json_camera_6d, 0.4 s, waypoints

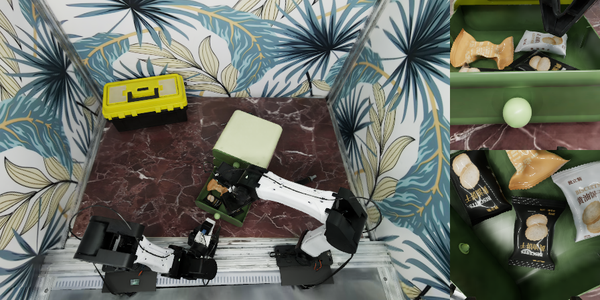R 38 189 878, -13 44 89, 87 -38 32, 58. L -45 282 895, 42 -52 75, 89 39 -22, 43. Camera 962, 1 -51 -86
{"right": {"position": [0.038, 0.189, 0.878], "rotation": [-0.477, -0.814, 0.331, 0.869, -0.380, 0.317], "gripper": 0.058}, "left": {"position": [-0.045, 0.282, 0.895], "rotation": [0.177, -0.758, -0.627, 0.891, 0.394, -0.225], "gripper": 0.043}}

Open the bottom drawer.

{"right": {"position": [0.043, 0.196, 0.885], "rotation": [-0.477, -0.804, 0.355, 0.872, -0.381, 0.309], "gripper": 0.057}, "left": {"position": [-0.049, 0.276, 0.894], "rotation": [0.158, -0.747, -0.645, 0.905, 0.370, -0.207], "gripper": 0.043}}
